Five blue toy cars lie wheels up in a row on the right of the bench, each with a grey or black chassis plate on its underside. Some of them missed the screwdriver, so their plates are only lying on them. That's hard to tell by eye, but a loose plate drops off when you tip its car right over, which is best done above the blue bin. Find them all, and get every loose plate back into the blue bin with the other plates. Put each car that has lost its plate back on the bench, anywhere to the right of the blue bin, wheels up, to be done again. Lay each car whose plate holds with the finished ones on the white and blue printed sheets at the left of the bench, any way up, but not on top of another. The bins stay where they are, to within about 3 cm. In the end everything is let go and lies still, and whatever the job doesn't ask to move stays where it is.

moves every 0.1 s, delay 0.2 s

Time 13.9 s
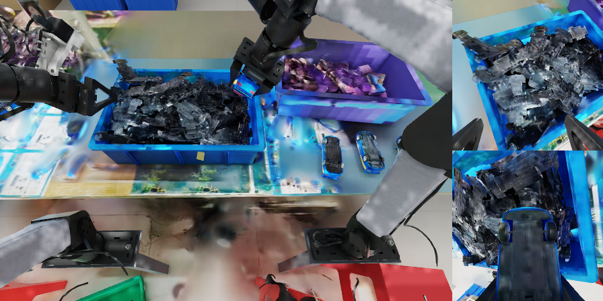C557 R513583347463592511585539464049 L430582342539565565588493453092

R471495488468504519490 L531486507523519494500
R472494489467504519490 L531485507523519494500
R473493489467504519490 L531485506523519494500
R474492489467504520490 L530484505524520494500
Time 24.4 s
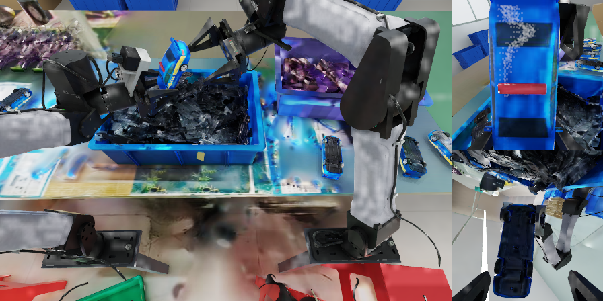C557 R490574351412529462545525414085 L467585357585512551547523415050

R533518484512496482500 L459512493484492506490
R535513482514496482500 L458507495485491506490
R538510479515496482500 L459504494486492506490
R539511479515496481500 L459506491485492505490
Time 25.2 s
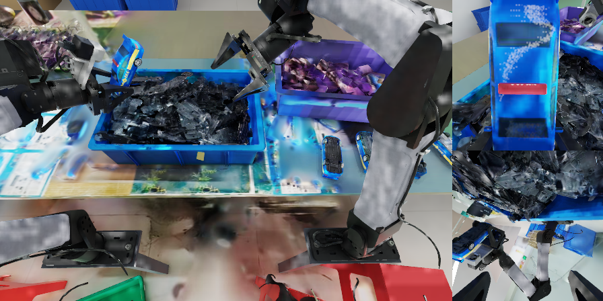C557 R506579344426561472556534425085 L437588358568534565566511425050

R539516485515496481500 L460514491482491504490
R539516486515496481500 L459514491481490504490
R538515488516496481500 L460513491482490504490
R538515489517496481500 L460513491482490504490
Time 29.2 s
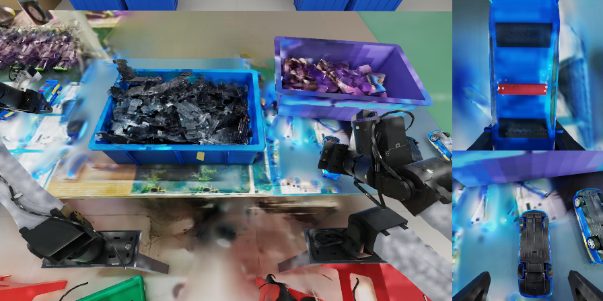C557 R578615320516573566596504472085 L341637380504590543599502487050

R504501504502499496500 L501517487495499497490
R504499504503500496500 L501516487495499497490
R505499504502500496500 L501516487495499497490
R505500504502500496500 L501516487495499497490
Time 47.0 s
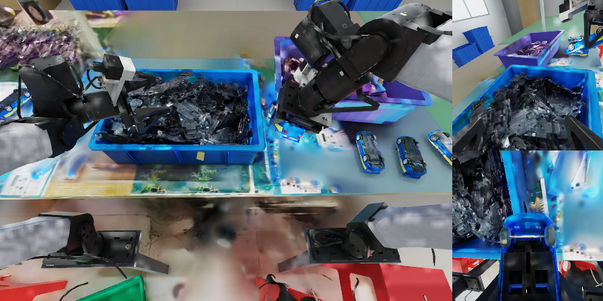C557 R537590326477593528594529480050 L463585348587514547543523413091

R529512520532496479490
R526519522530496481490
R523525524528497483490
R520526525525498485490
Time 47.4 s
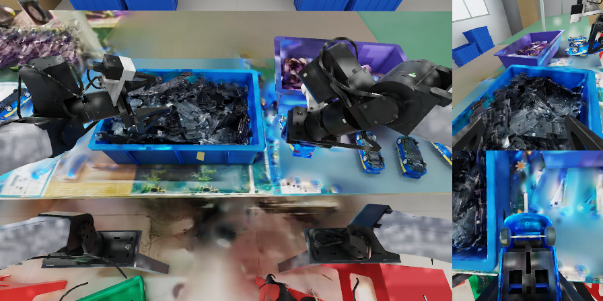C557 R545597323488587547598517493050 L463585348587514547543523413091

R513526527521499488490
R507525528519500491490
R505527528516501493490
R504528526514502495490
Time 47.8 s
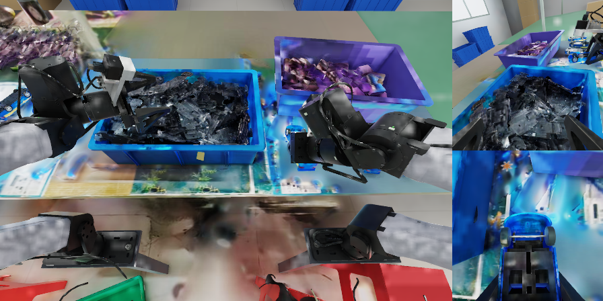C557 R551611324495581558600506500050 L463585348587514547543523413091

R503525524513502495490
R504520523513503496490
R504514522512503496490
R504506521511503497490
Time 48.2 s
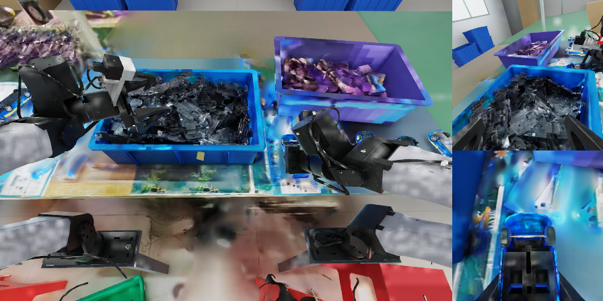C557 R551623325496579561600504502050 L464585348587514547543523413091

R504504519511503496490
R505505517510503496490
R507507514508503495490
R507507513507504495490
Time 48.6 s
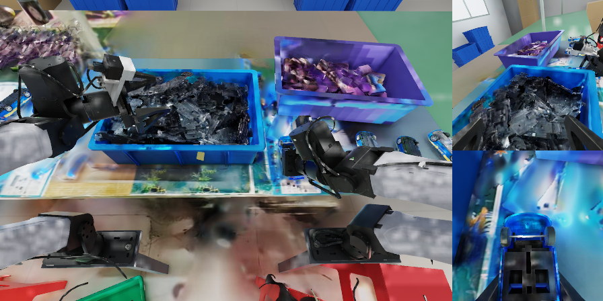C557 R551628327494576564600505503050 L464585348587514547543523413091

R507505513507504495490
R508505513507504495490
R509504512507504495490
R509504511507504495490
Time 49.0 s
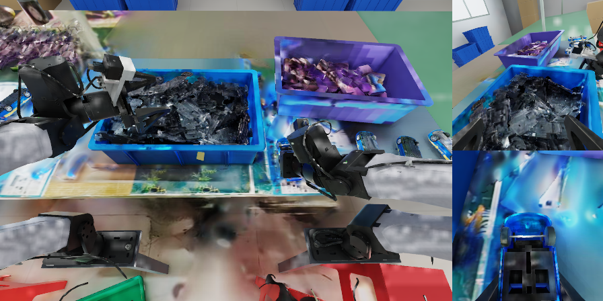C557 R550631327494576565600505503050 L464585348587514547543523413091

R510506509506504494490
R511506507504503493490
R512506505503503493490
R513506504503503492490
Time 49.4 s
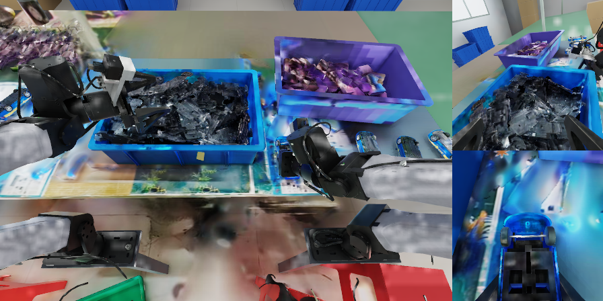C557 R549631329493574567600507503050 L464585348587514547543523413091

R513506504503503492490
R513506504502503492490
R513506504502503492490
R513506504502503492490
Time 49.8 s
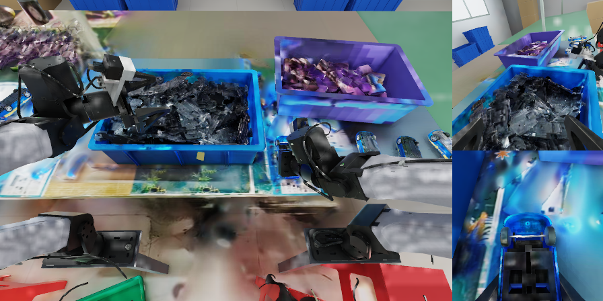C557 R549631329493573568600507503050 L464585348587514547543523413091

R513506504502503492490
R513506504502504492490
R513506504502504492490
R512506502502503493490
R512506501501503493490
R512506501501503493490
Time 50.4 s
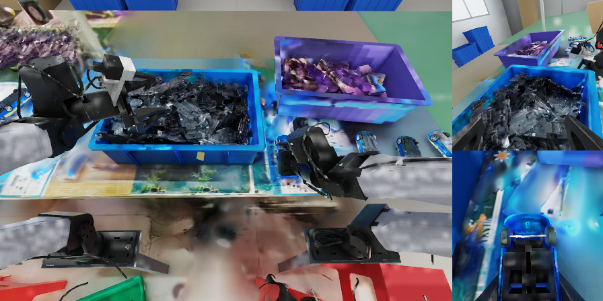C557 R549631330494572569600507502050 L464585348587514547543523413091

R506503500500501497490
R500500500500500500490
R500500500500500500522
R500500500500500500522
R501500501500501499519
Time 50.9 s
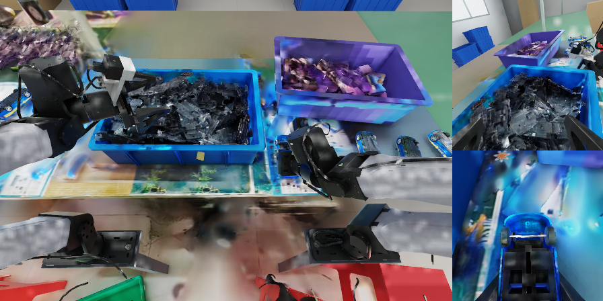C557 R549631330493572569600507503050 L464585348587514547543523413091

R503500501
R504499502
R504499502
R505484494
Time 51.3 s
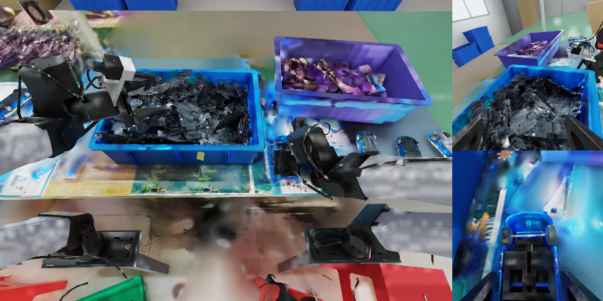C557 R549631330492573568600508504070 L464585348587514547543523413091

R506469487
R514454483502503498500
R522449481501504497500
R541469485498507493516
R553489490496508490516
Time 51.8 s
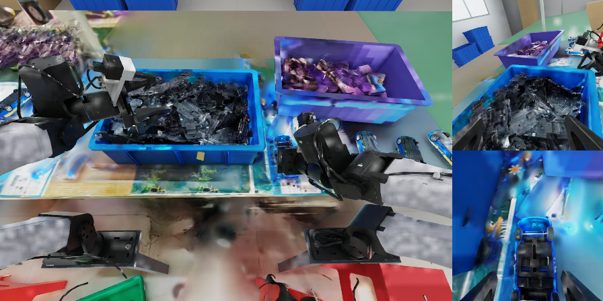C557 R549620327487570570599513506070 L464585348587514547543523413091

R557503494494507489508
R551504495495503490500
R545503495496499492500
R535505495496496493500
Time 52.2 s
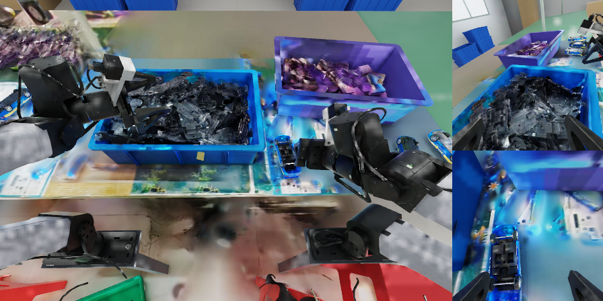C557 R563613325496569572599511494086 L464585348587514547543523413091

R533508496495495493500
R532511497495494494500
R526510498496494495500
R526509499497493496500
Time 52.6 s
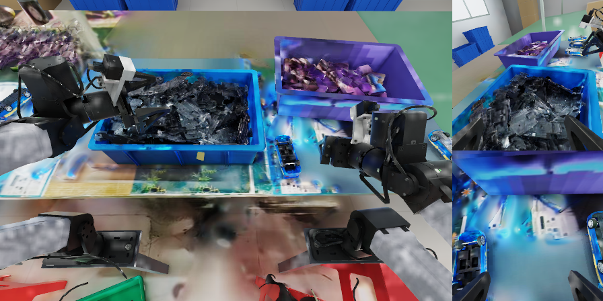C557 R578611325504569572599508487086 L464585348587514547543523413091

R525510500498492496500
R529510501498494497500
R529508503499494497500
R527504507501493496500
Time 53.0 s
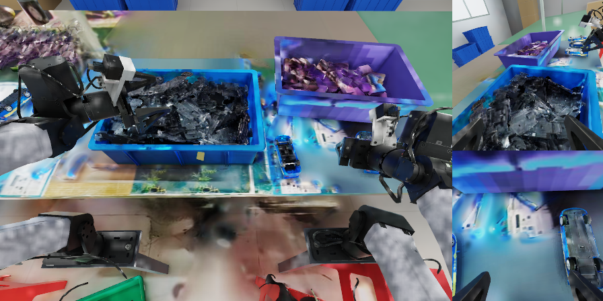C557 R590613323508572569598505483086 L464585348587514547543523413091

R528500510503494496500
R526495512505494495500
R518491512506494494500
R517487513507494493500
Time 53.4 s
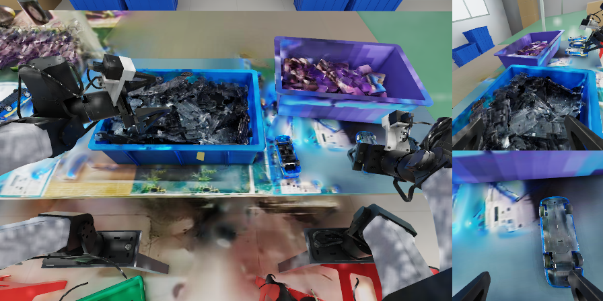C557 R599618322507575565598507481086 L464585348587514547543523413091

R517487513506495493500
R519487512505497494500
R518488511505498494500
R517489510504498495500
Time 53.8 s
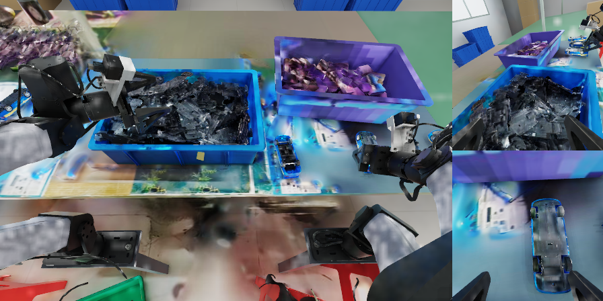C557 R603619323507574567599506484086 L464585348587514547543523413091

R517489510504498495500
R517489510504498495500
R517489510504498494500
R514489509504498495500
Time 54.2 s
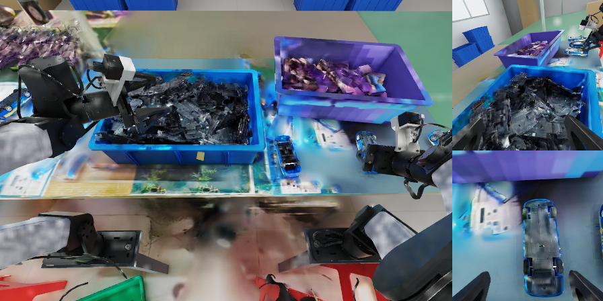C557 R606619323506575566598506483086 L464585348587514547543523413091

R511489509504498495500
R509489509504498495500
R509489509504498495500
R508490508503499496500
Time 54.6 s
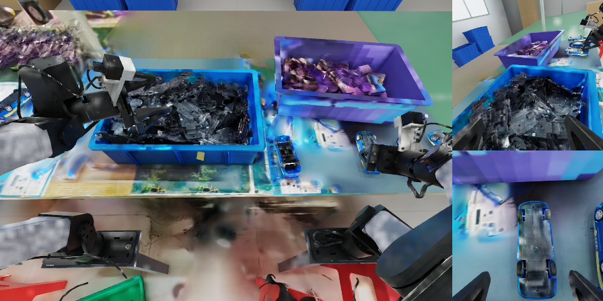C557 R608619323507574567599505484086 L464585348587514547543523413091

R508490508503499496500
R508490507503499496500
R508490507503499496500
R508490507503499496500
R508490507503499496500
R508490508503499496500
R507492507503499497500
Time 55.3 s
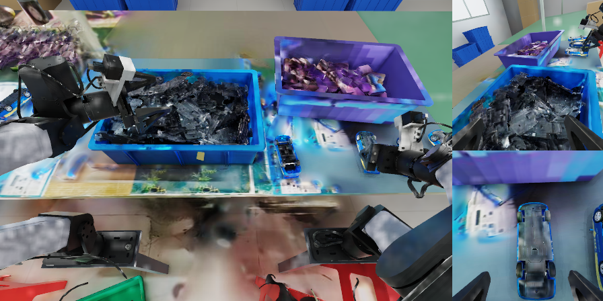C557 R608619324507574567599505484086 L464585348587514547543523413091

R505495505
R503497503
R503498502
R502497502
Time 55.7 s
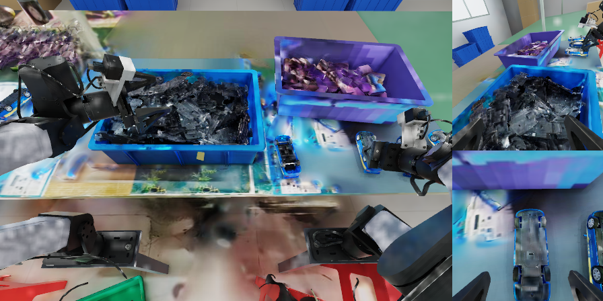C557 R609617325508572569599503485086 L464585348587514547543523413091

R502498502
R502498502
R502498502
R502498502
R502498502
R502498502
R502498502
R501498501
hold
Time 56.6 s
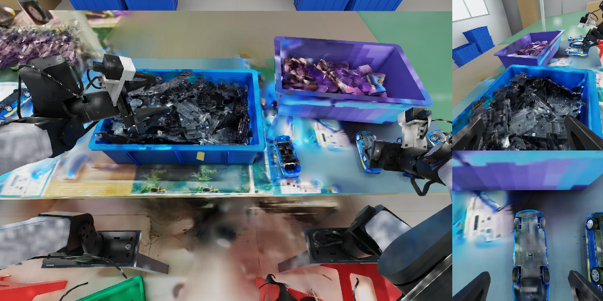C557 R609617325509572569599503485086 L464585348587514547543523413091

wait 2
R501509506
R502519512500499499500
R502529516
R500538517
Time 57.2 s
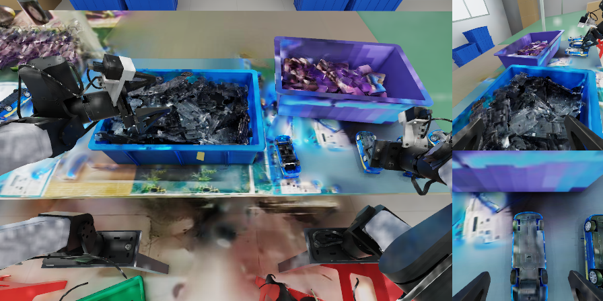C557 R610617326509571570599502485086 L464585348587514547543523413091

R501537514
R504528513500504499500
R506518510501504498500
R504515506500504498500
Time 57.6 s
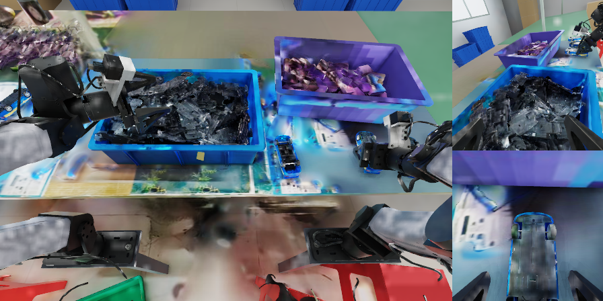C557 R610627332505572569599503490086 L464585348587514547543523413091

R501512501500504499460
R499512497498504500460
R498512494497504501460
R497512494497504502460
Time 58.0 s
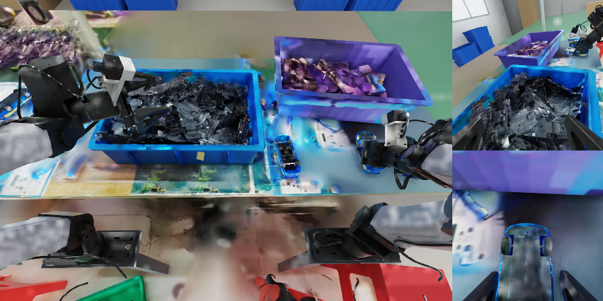C557 R612629335507570571599501489059 L464585348587514547543523413091

R496512494497503502460
R495512493497503502460
R495498493496503502490
R495484493496503503490
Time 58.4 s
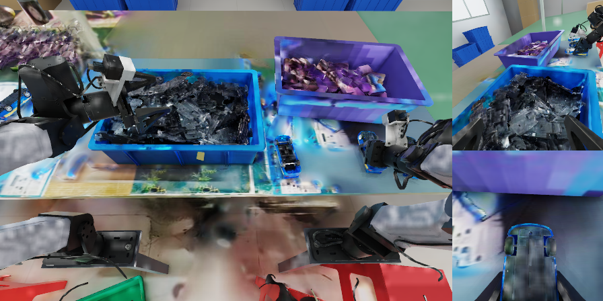C557 R612629336508569572599500488050 L464585348587514547543523413091

R494466492496503503490
R493452493497503502490
R486452488495503504490
R478458482492503506490
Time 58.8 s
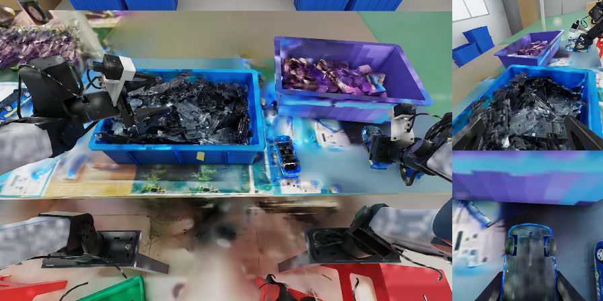C557 R613620336510568573599498488050 L464585348587514547543523413091

R477471479490503508490
R478479478490504508490
R484496481490505507490
R489506484491504506490
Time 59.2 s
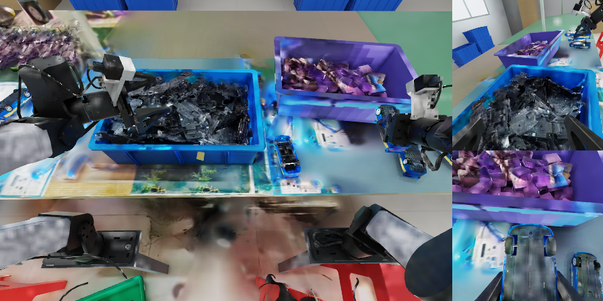C557 R609601336510565575599497490050 L464585348587514547543523413091

R494510488492504505490
R497508491494504504490
R499505493495504503490
R499504494496504502490
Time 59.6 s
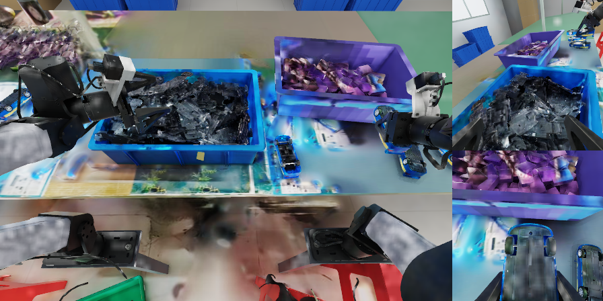C557 R606599333508569572599500489050 L464585348587514547543523413091

R500504494497504502490
R500504495497504502490
R499504495497504502490
R499504495497504502490
R500504495497504502490
R500504495497503502490
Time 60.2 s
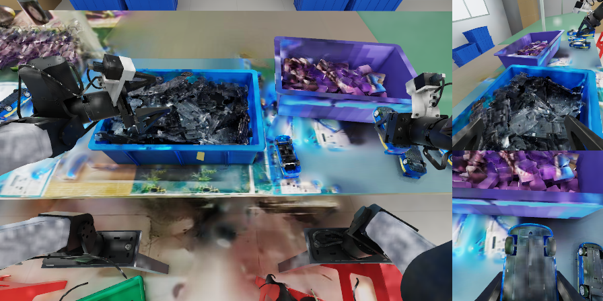C557 R606600333508570571599501489050 L464585348587514547543523413091

R499504495497503501490
R499504495497503501490
R499504495497503502490
R500504495497503501490
R499504495497503501490
R499504495497503501490
R500504495497503501490
R499504495497503502490
R500504495497503501490
R499504495497503501490
R499504495497503501490
R499504495497503502490
R500504495497503501490
R485502496494504503490
R470499497492504505490
R467498497492505505490
R469496494492508505490
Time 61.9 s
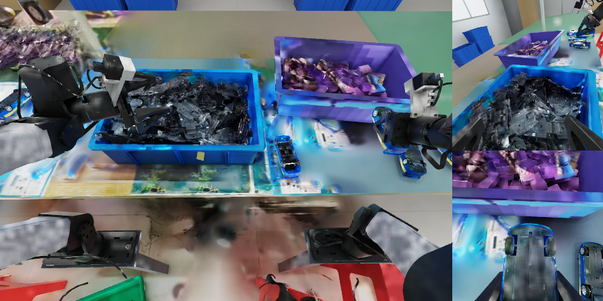C557 R604600334506571570599501490050 L464585348587514547543523413091

R470498493490511506490
R467498494489511506490
R466497494489511506490
R469499494488513506490
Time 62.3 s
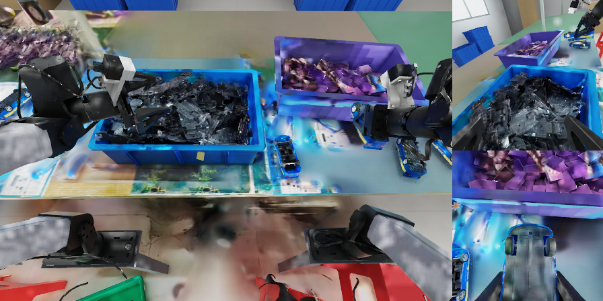C557 R590597336500574567600506494050 L464585348587514547543523413091

R471502494487514505490
R471502494487514504490
R471500494488514504490
R473499495489514503490
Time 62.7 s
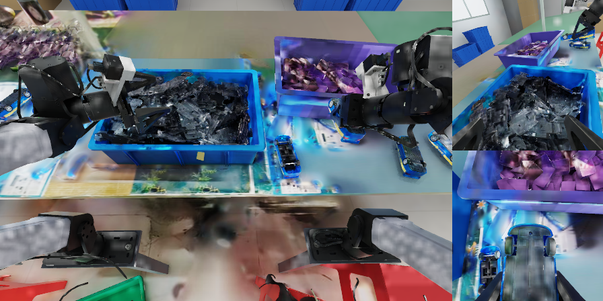C557 R575594337495579561599512493050 L464585348587514547543523413091

R473499495490513503490
R472499496489513502490
R473500496489512501490
R472499497490512501490
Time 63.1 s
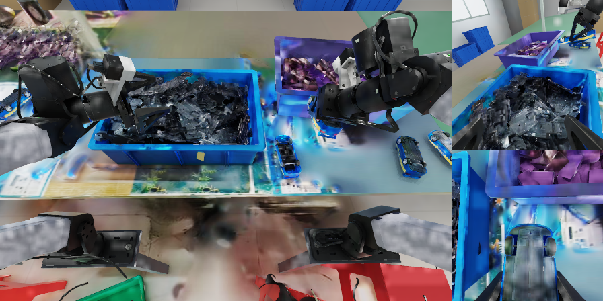C557 R561592338491584554598518489050 L464585348587514547543523413091

R472499496490512501490
R473499496490511501490
R472499496490511500490
R472500496490510500490
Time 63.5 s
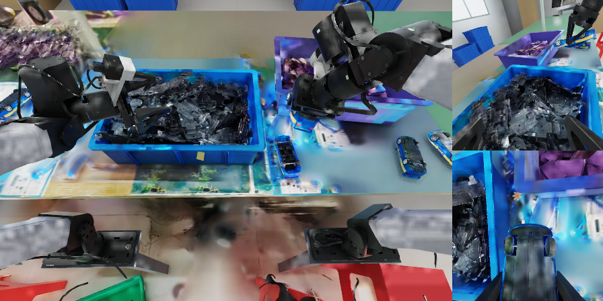C557 R547590340487587547596522485050 L464585348587514547543523413091

R472500496490509500490
R472500496488509501490
R470500496485509503490
R470500495483509504490
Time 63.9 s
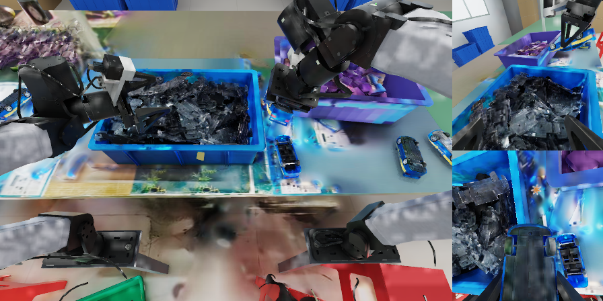C557 R533587341483590541594526480050 L464585348587514547543523413091

R473501493480508506490
R477502490476508508490
R479503489474507510490
R480503488472507511490
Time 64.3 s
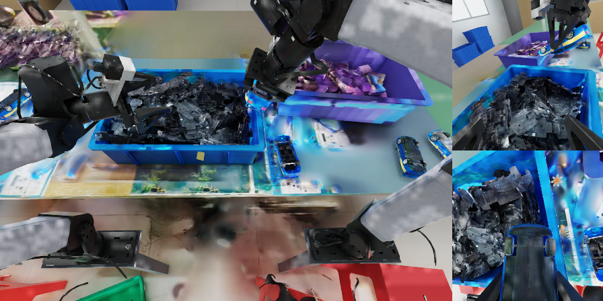C557 R521584345476592531590533473050 L464585348587514547543523413091

R482503488471507511490
R481502488470507511490
R480502487469506511490
R479502487469506511490
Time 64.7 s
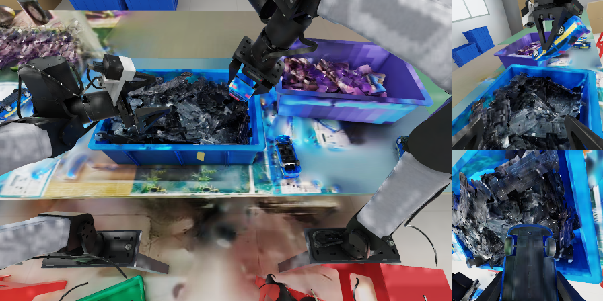C557 R512582347462591514583540462050 L464585348587514547543523413091

R479502487468506511490
R479501486468506511490
R481501486468506512490
R482501486467506512490
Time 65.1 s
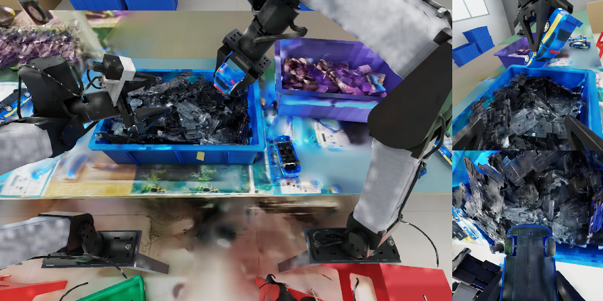C557 R504581350448585497575544451050 L464585348587514547543523413091

R484500486467505512490
R484499488467505513490
R484499488467505513490
R483497489467505513490
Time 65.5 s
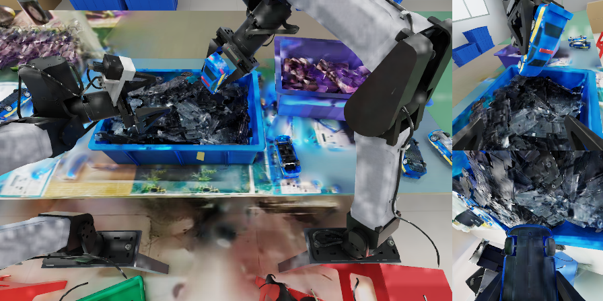C557 R497580350434573482566544439050 L464585348587514547543523413091

R482496491467505514490
R480495494468504514490
R486497496475503510490
R487501497476503509490
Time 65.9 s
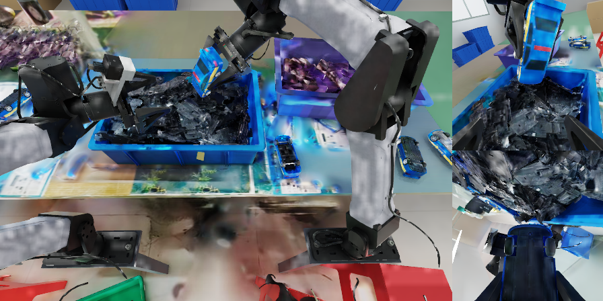C557 R492579349423556468557537427050 L464585348587514547543523413091

R488502498477503508490
R489503498478503508490
R492503497481503506490
R493502497482502505490
